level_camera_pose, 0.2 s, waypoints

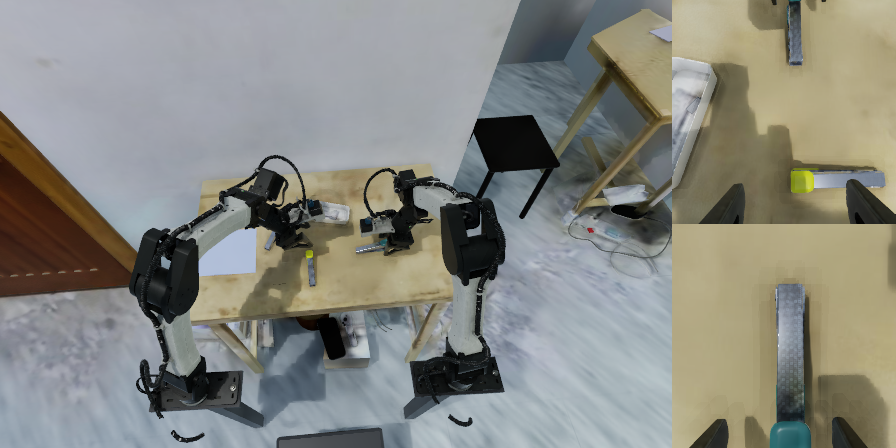R 124 925 536, -38 92 -9, -15 4 99, 57. L -93 844 520, 62 78 9, 15 0 -99, 58. Camera 959, -2 84 55, 100 2 0
R531731384462592491485504599057 L477711380562578509515500401058

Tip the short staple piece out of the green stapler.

R531730385461592494486501599058 L477711380562578509515499401058
